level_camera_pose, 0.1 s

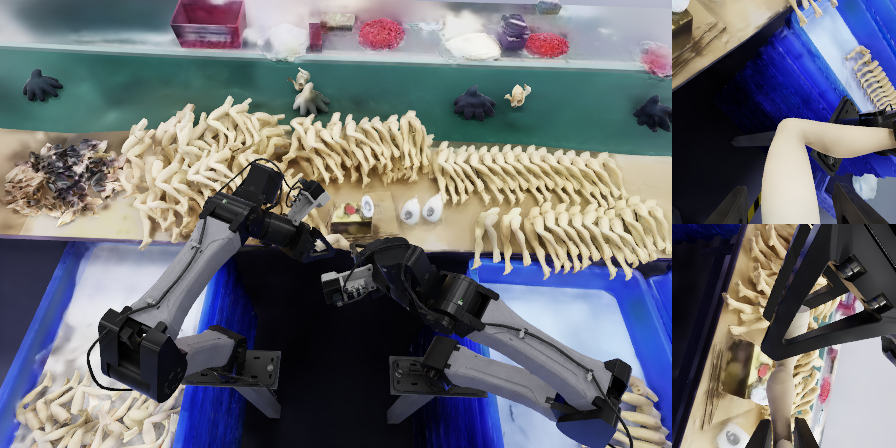R 44 700 367, -50 51 70, -21 -85 48, 15. L -22 732 391, 76 65 3, 52 -57 -64, 50. Camera 951, 1 85 52, 100 -1 0
R511675342450551570479415548015 L494683348576565503552443436050

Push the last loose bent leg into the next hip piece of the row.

R512678342452553570529434570000 L492680351578562506550443435050
